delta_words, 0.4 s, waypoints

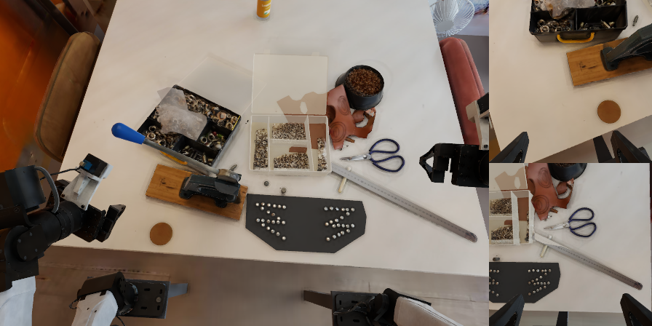R 391 487 201, 1 89 46, 100 2 -5, 95. L -287 577 150, 15 84 52, 89 11 -45, 81. Camera 779, 1 93 38, 100 -1 0

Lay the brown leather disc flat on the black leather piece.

L right 48 down 108 near 53 tipnear 24 cw 19 tipleft 12 close 1
